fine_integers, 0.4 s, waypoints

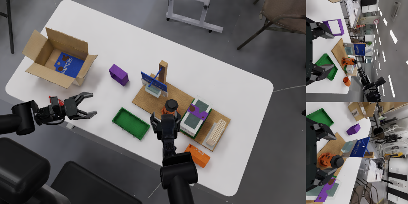R 497 -198 175, 73 46 -51, 54 -84 1, 81. L 399 96 124, 70 -70 -10, -71 -71 0, 75. Camera 188 -314 1340, 27 15 -95, 49 -87 0
49670,-19801,17479,-24111,-7183,-13820,8095,39864,9641,12435,18607,-7688,16801,7484

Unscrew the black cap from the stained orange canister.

51726,-23477,18022,-23610,-9061,-12303,8180,39871,9640,12443,18602,-7690,16809,7639
